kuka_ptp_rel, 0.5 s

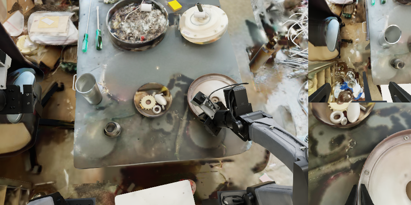R joints 12 83 38 -16 -24 -32, 289 -171 44, 33 50 -80, 78 -62 -6, 7. L joints 13 78 98 -83 6 12, 282 357 296, 45 0 -89, -1 -100 -1, 92. Camera 6 10 885, 39 -2 -92, -5 -100 0

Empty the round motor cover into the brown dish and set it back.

R: PTP_REL {A1 -0.04, A2 1.42, A3 -0.82, A4 -1.87, A5 4.63, A6 -0.73}
R: GRIP(0.0)
L: GRIP(92.0)
